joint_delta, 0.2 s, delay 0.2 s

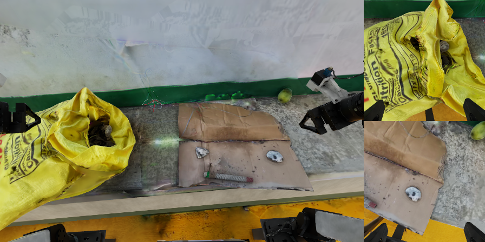R joints -14 77 86 -80 -10 -33, 270 -399 251, 34 10 -93, 33 -94 2, 89. L joints 13 77 99 -84 7 10, 273 401 317, 48 -1 -88, 0 -100 1, 95. Camera 4 -2 692, 54 -2 -84, -6 -100 -2

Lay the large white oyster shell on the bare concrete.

R507546428524482294499
